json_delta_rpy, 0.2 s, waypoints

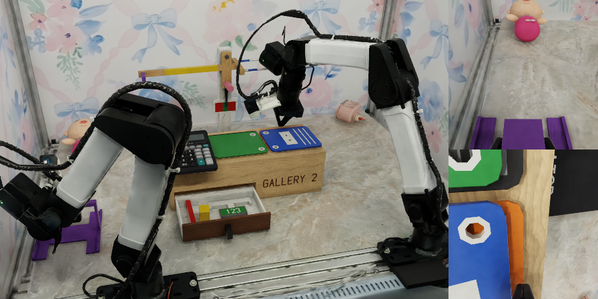R 424 -107 152, 33 0 -95, 95 0 33, 0. L 236 478 106, 94 -3 -34, -3 -100 1, 26. Camera -658 297 701, 85 -19 -49, -21 -98 0

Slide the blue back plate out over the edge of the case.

{"right": {"position": {"x": -9.7, "y": 1.9, "z": -9.6}, "rotation": {"roll": 0.0, "pitch": 0.9, "yaw": 0.1}}, "left": {"position": {"x": 1.2, "y": 0.5, "z": -1.5}, "rotation": {"roll": -0.1, "pitch": 0.4, "yaw": 0.0}, "grip": 0.00}}
